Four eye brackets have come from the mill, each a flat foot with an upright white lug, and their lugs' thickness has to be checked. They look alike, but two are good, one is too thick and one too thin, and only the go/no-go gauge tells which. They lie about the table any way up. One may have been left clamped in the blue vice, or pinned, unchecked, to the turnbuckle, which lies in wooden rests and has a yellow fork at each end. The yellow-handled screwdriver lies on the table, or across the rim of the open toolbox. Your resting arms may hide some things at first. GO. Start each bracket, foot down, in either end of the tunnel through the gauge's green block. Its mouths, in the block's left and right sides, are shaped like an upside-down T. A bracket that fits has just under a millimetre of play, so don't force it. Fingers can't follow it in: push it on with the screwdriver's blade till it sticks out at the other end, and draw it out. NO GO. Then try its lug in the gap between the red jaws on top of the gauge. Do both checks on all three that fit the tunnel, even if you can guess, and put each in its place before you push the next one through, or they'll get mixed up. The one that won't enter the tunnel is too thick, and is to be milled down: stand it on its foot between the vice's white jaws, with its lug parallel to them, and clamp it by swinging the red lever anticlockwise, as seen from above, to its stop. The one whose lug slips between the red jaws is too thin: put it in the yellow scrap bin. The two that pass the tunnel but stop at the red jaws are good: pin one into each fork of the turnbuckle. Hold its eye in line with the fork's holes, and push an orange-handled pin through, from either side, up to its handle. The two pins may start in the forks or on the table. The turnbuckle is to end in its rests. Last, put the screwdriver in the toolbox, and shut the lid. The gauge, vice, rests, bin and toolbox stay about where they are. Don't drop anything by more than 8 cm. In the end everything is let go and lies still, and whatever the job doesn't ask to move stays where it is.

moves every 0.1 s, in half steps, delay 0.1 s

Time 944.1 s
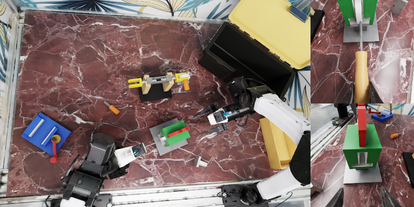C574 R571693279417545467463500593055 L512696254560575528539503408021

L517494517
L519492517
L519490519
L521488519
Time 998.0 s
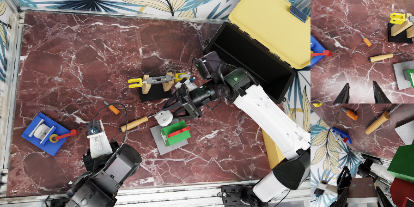C574 R536669285426557464567556451040 L493672261496580560597489521036

L578452510558566545500
L584448510562566543500
L596442509564566537500
L606438509568566535500
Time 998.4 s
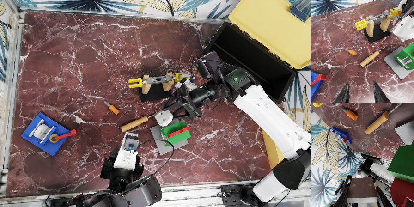C574 R536669285426557464567556451040 L507667259509564577597512478036

L601440513570562533500
L597444519572558534500
L583450530567548525500
L576452538561540517500
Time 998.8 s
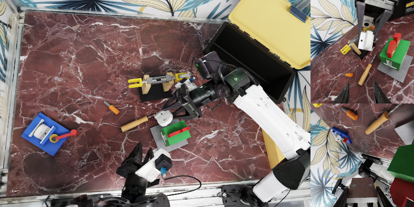C574 R536669285426557464567556451040 L522664259527544586578542454036

L552474541542528510500
L530496540526518509500
L521496525516512503500
L519492511510510498500
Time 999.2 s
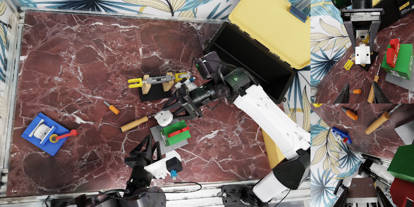C574 R536669285426557464567556451040 L526665265533533589566559454036

L520484503506508492500
L516480503507506488500
L512484503505504488500
L512484503504504490500
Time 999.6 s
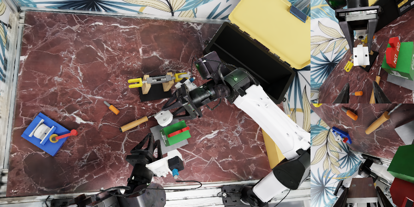C574 R536669285426557464567556451040 L528666265534532588564562453036

L508488502502502490500
L506492502502502494500
L502496500
hold
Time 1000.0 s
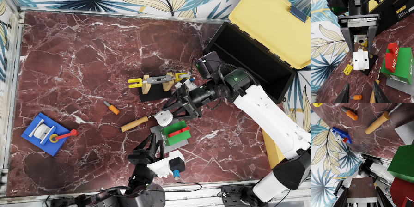C574 R536669285426557464567556451040 L529664265537529588565560453036

hold
hold
L507500520502498494500
L514498539504496490500
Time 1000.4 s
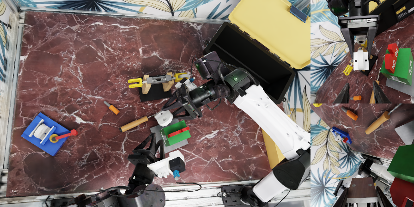C574 R536669285426557464567556451040 L529664266537529588565560453036

L518506547502496492500
L522512541502498496500
L522512533
L521504529502502498500
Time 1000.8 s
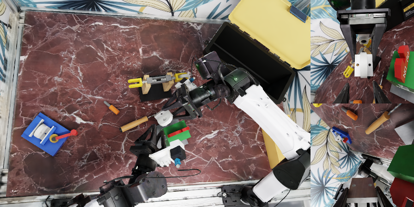C574 R536669285426557464567556451040 L530667273534528590568559456036

L519506529
L519506527500504500500
L517498519
L513492511
